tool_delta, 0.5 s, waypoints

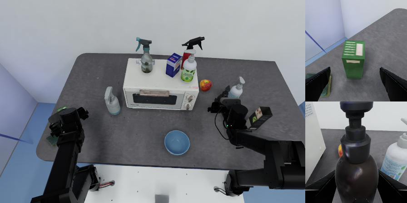R 354 726 504, 3 31 95, 100 -1 -3, 55. L -394 721 397, -55 53 64, 76 0 65, 79. Camera 845, 0 83 56, 100 -1 0

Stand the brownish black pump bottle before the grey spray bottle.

R583432429516503496459 L500500500500500500501
